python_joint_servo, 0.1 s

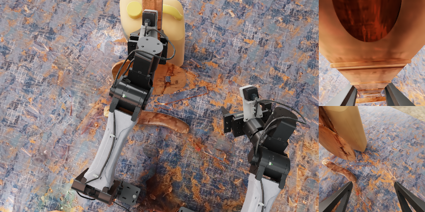R joints 1 91 94 -55 -24 -27, 408 -96 281, 55 44 -71, 61 -79 -1, 92. L joints 0 98 110 -44 -12 -10, 489 216 368, 83 22 -52, 26 -96 2, 51. Camera 212 78 1137, 12 5 -99, 38 -92 0
right.servo_j([0.026, 1.590, 1.648, -0.951, -0.422, -0.478])
right.gripper.move(0.092)
left.servo_j([-0.001, 1.704, 1.926, -0.768, -0.210, -0.169])
left.gripper.move(0.051)

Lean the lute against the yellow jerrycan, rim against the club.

left.servo_j([0.008, 1.703, 1.933, -0.839, -0.186, -0.201])
left.gripper.move(0.009)
